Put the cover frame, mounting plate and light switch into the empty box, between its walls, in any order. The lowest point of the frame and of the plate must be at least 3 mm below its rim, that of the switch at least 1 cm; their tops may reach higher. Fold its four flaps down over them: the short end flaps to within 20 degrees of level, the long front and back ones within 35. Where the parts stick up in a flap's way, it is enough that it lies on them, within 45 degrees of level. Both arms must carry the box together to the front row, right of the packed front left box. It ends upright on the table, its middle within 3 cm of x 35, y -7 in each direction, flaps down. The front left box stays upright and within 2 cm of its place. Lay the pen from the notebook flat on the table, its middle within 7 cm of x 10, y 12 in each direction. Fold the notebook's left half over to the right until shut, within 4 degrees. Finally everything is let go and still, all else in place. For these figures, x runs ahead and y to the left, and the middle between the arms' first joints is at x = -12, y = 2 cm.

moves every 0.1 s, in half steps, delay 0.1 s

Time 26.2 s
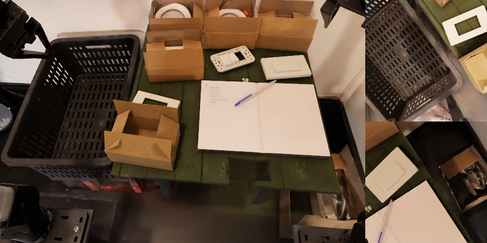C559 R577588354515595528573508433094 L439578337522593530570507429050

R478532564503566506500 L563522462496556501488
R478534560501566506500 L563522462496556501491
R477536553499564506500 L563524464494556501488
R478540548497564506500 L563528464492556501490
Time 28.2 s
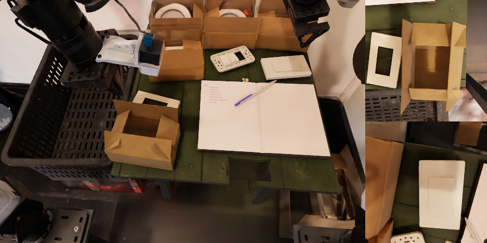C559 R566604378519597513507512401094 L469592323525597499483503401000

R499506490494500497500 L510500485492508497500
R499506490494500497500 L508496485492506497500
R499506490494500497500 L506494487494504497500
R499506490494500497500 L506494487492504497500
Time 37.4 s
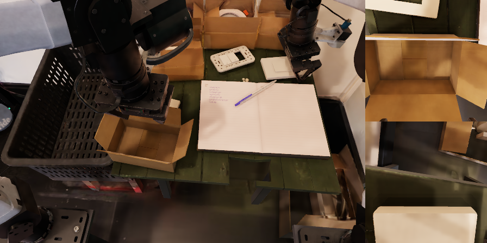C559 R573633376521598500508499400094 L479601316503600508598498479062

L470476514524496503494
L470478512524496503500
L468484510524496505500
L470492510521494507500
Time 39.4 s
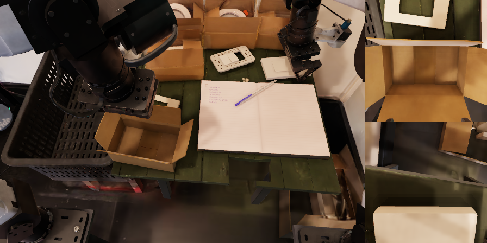C559 R573633376521598500508499400094 L475596317504598521598501480057

L495500507
L498500504
hold
hold
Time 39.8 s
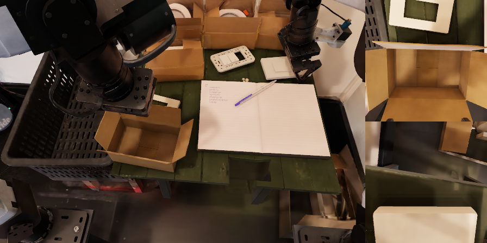C559 R573633376521598500508499400094 L474596318503597523598501481057

hold
R500500500498502500494 L492500513500506500500
R500500500498502500494 L487498523502512500500
R500498500498502500488 L476496545502526498500
R500494502500500500488 L467494564502538498500
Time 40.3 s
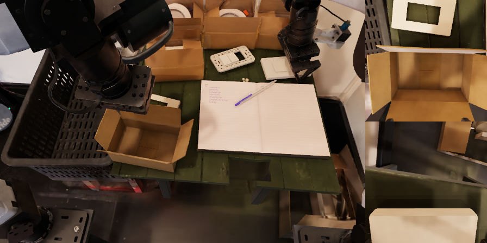C559 R573634375521598499508497400085 L472596321503597524598502478057

R499488504502500500488 L477496551500536498500
R499478504502502500488 L483496552501546496494
R499466504502500500488 L485494556501552494494
R499464504502500500488 L487494555501548494500
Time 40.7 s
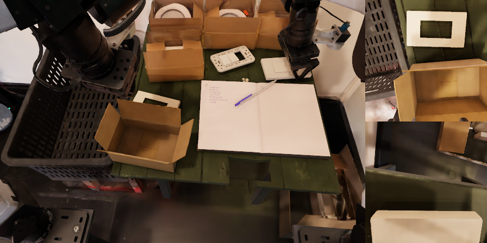C559 R573634375521598498508497400072 L465595330506597524594502465051

R499442504504500501494 L486490563503550492500
R500422502502500500494 L491488567503556492500
R500420502502500500494 L496488564503550490500
R496414498502498500504 L493488570505552491494
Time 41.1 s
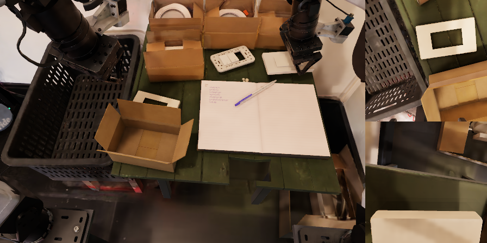C559 R573626377521598501508499400072 L459595340510597523586502449051

R494420485498494500500 L491488569505556491494
R492430483496494499500 L494488564505550491500
R482434480498486500500 L491488569505552491500
R473440476498478500500 L489486569504556488500
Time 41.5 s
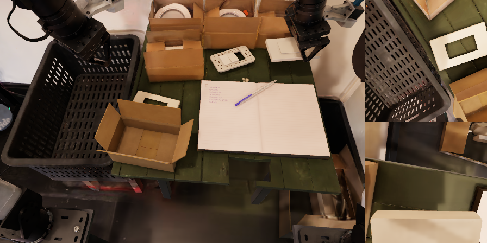C559 R573617377521598501509499400072 L454594350516596521575502434046

R471448476498476500500 L490488563504550488500
R455440474502466500500 L486490561503552490494
R445432471506458501500 L486490561501556490494
R455432474508464501500 L494490550501546490500
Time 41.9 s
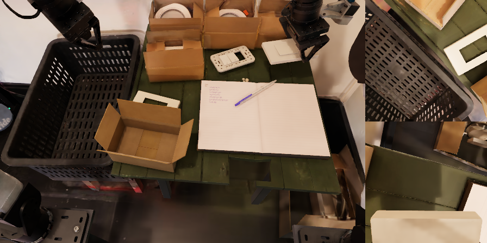C559 R568616373521598498523493403072 L449592362521596519560502420041

R450430477512460504500 L495496540499538490500
R446434479512454504500 L501498522497536490500
R437440472510448503500 L506494515498528488500
R427438472512444504500 L509498509497518490500
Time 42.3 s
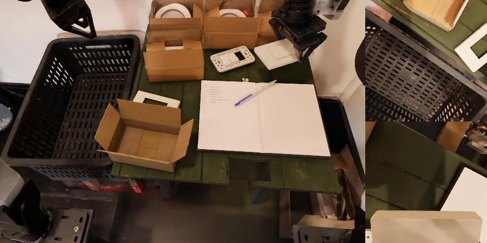C559 R561612368521598502542492410072 L446592369525595517548503412041

R425440472511442506500 L512500500497512490500
R429442473511442506500 L514500500497510490500
R431446473511442507500 L516498502497508490500
R429450473511442507500 L514498502497506490500
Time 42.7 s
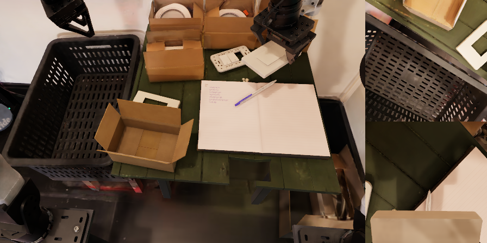C559 R551608362519598507566492425072 L446592368525595516545503411041

R425454472511442507500 L514498502497504490500
R423456472511440509500 L514500504499504490500
R423458470511440509500 L514500504499504490500
R423460470511442509500 L514500504497504490500
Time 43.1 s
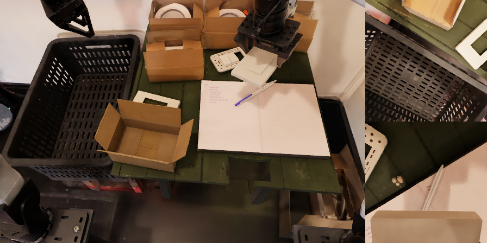C559 R541607357516598510585492447072 L446592368525596516545503411041

R423462470511442509500 L514500502497504490500
R421462472511442511500 L514500502497504490500
R421464470511442511500 L514500504499504490500
R421462470511442511500 L514500504499504490500
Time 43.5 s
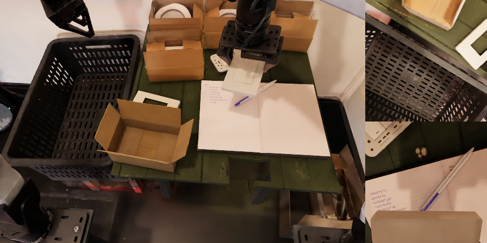C559 R530607351511599513596493473072 L446592368525596516545503411041

R422462468511442511500 L514500504497504490500
R420460467510442513500 L514500502497504490500
R420462467508442513500 L514500504497504490500
R420462467508442513500 L514500504499504490500
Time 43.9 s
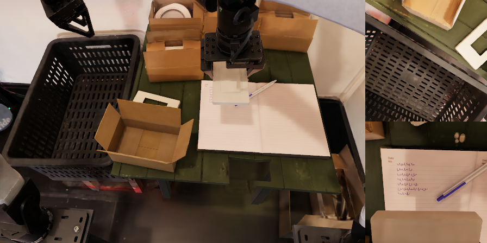C559 R520607345506599514600494501072 L446592368525596515545503411041

R420462465508440513500 L514500504499504490500
R418462467508440513500 L514500504497504490500
R418462467508440513500 L514500502497504490500
R415462469508440515500 L514500504497504490500
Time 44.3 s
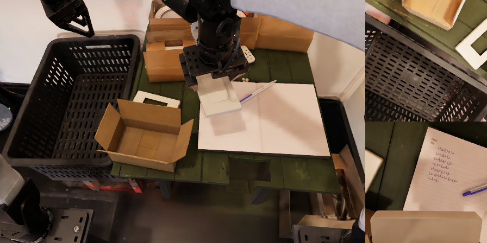C559 R510607339501599514595495529072 L446592368525596515545503411041

R413462471508442515500 L514500504499504490500
R411466470506442515500 L514500504499504490500
R411474470504440513500 L514500504497504490500
R412482466503440510500 L514500502497504490500
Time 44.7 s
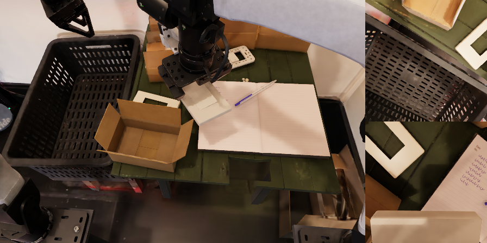C559 R499604334494599515584497555072 L446592368525596515545503411041

R414486463501440510500 L514500504497504490500
R416484461501440510500 L514500504499504490500
R417484459501440510500 L514500504499504490500
R419484459501440510500 L514500504499504490500
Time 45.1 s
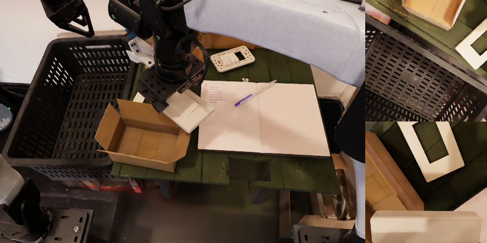C559 R488606329490599512565498576072 L446592368525595515545503411041

R423484458499442510500 L514500502497504490500
R430484461499448508500 L514500502497504490500
R440482466499456508500 L512500502497504492500
R450482469499462508500 L510500503499504494500
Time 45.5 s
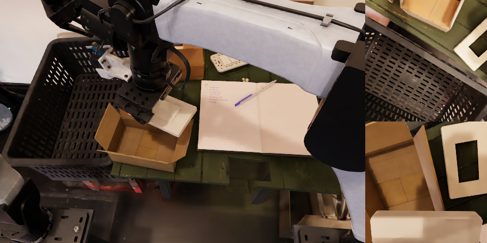C559 R479607325487599508544498590072 L447591368527595515544502410041

R457482472499468508500 L507500505499504494500
R463482473499472508500 L507500505499504494500
R465482475499476508500 L507500505499504494500
R467480476497478510500 L507500505499502494500
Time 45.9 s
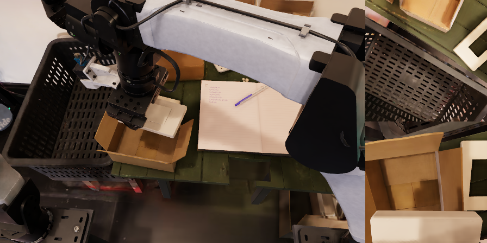C559 R475607323486599506532498595072 L447591368527595515544502410041

R470480480497482510500 L507500505499502494500
R470480480497484510500 L507500505499502494500
R469482478499484508500 L507500505499502494500
R471482478499486508500 L507500505499502494500
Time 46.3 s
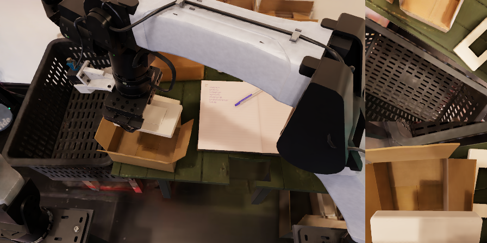C559 R473607322486599505526499596072 L447592368527595515544502410041

R475482479499488508500 L507500505499502494500
R482480484497492508500 L505500505
R483478488499494510500
R483480488499496510500
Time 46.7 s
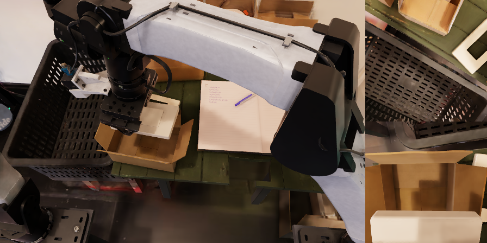C559 R472607321486599504523499597072 L448592368529595514543500410041

R483480488499496510500
R483480488497496510500
R483480488497496510500
R483480488499496510500
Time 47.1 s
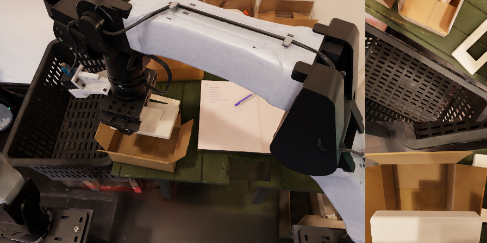C559 R472607321486599504523499597072 L448592369530594514543500410041

R483480490499496510500
R483480490499496510500
R483480490499496510500
R483480490499496510500
R483480490499496510500
R483480490499496510500
R485482492501498508500
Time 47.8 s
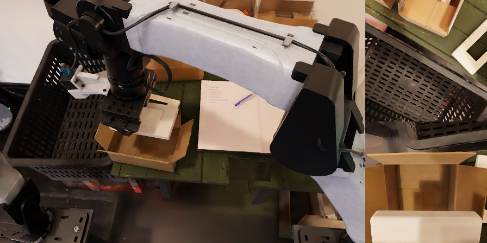C559 R471607320485599503522501598072 L448592369530594514543500410041

R488484496501498506500
R492486499
R494486501
R496490499
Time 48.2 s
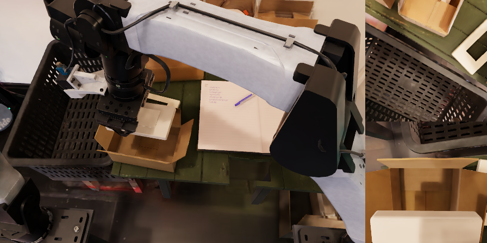C559 R470606319484599503521501598072 L448592368530594514543500410041

R496490499
R496490499
R496492499
R496490499
R496492499
R496492499
R496492499
R496490499
R496490499
R494492499
R490492499501498506500
R486494498502498512500
R482494500506498519500
R482492498508498533500
R478472501514498550500
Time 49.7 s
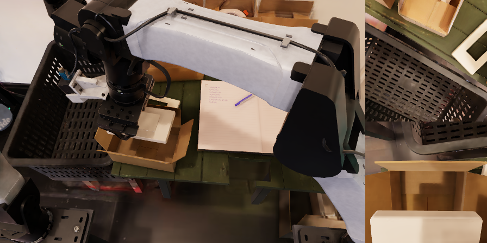C559 R470611318482598501521503598072 L448592368530594514543500410041

R471458508518498563500
R457448519521500571500
R454460526520500565500
R460474529517502555500
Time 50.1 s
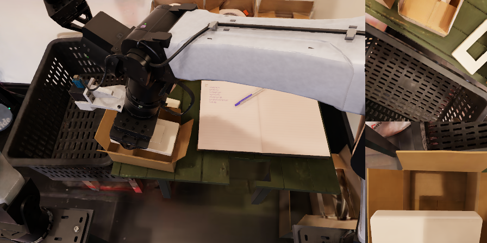C559 R471611315461592505519503598072 L448592368530594514543500410041

R464474528515502540500
R471474520512502532500
R476470517509502525500
R484474514507502521500
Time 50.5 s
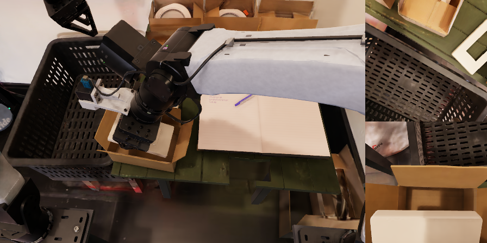C559 R469614317451587508518502598072 L448592368530594514543500410041

R490478513506502517500
R494480513506502515500
R496478514506502515500
R494474513506502513500
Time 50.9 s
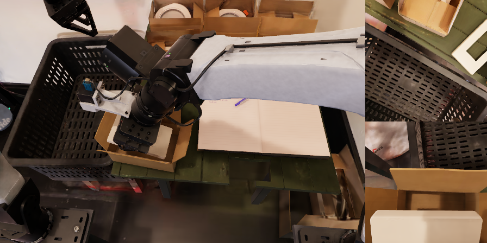C559 R468616317449586508518502598072 L448592368530594514543500410041

R494470511506502513500
R494468511506502513500
R494468511506502513500
R496468512504502513500
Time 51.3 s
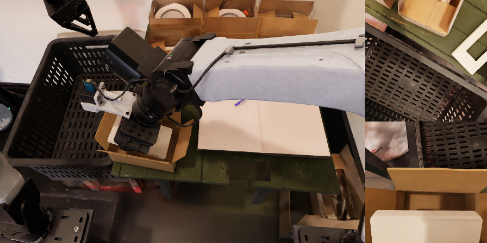C559 R468616317449585508518502598072 L448592368530594514543500410041

R497468510505502511500
R497468510505502511500
R497468510505502511500
R497468510507502511500
R497468510507502511500
R497468510505502511500
R497470510505502511500
R497470510505502511500
R497470510505502511500
R497470510505502511500
R497470510505502511500
R497472510505502511500
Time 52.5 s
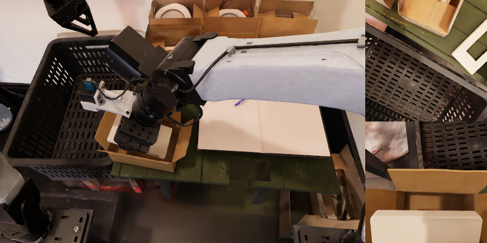C559 R468614317447584509518501598072 L448592368530594514543500410041

R495480507503502506500
R498494504
hold
hold
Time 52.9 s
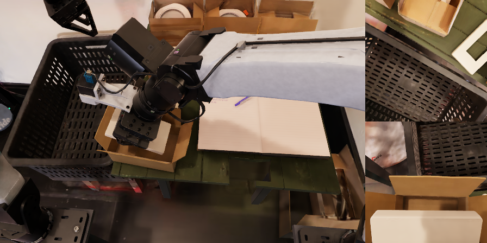C559 R468611318444583510519500598072 L448592368530594514543500410041

R498506502
R496510503
R495524505
R495538505
R498554504
R498564504
R498570504
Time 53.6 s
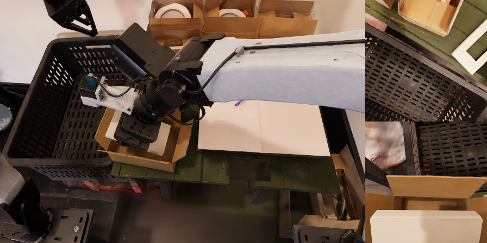C559 R468615318444582511519500598072 L448592368530594514543500410041

R495574505
R495570505
R495562505
R495546505
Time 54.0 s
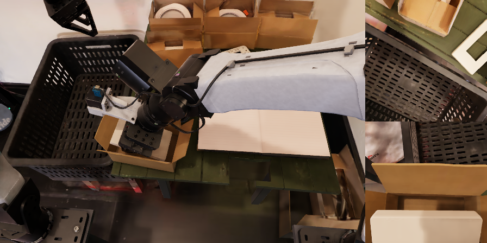C559 R468622318444582511519500598072 L448592368530594514543500410041

R498536504
R498532504498500498514
R500532502498500498506
R502532500
